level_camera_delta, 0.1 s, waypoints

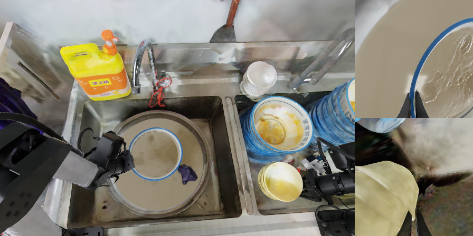R 398 679 55, -58 81 -9, 74 49 -46, 5. L -145 749 162, 29 90 32, 88 -38 30, 4. Camera 846, 3 91 41, 100 -4 0

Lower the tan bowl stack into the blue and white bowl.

R480430510505499509495 L500500500500500500496
